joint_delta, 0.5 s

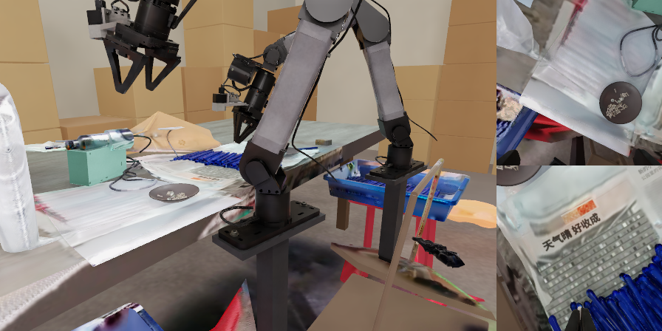R joints 40 107 82 -40 -14 -31, 311 71 105, 14 45 -88, 96 -29 1, 2. L joints 35 67 81 -79 1 -1, 199 391 261, 34 23 -91, 58 -82 1, 92. Camera -369 628 267, 73 -63 -27, -66 -75 -2

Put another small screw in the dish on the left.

R675674672649602755498
